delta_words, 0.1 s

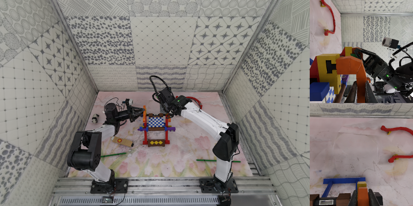R 81 663 514, -1 77 64, 100 -1 3, 18. L -72 654 478, 95 0 31, 0 -100 0, 13. Camera 881, 0 77 64, 100 0 0

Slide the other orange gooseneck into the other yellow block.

R left 4 up 1 near 2 ccw 1 close 18 L right 2 near 3 cw 1 close 13
